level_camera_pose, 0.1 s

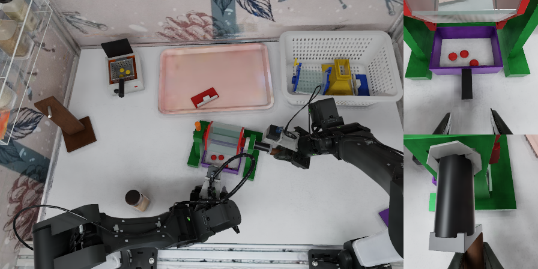R 154 834 300, -60 79 13, 25 4 97, 21. L -31 853 202, 21 70 69, 96 -2 -27, 44. Camera 905, -8 91 40, 100 8 0
R539708325440579513525504597021 L492713300521570569596498473044

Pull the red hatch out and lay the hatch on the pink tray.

R540705332440579515525501597000 L491712302518567572597500476045
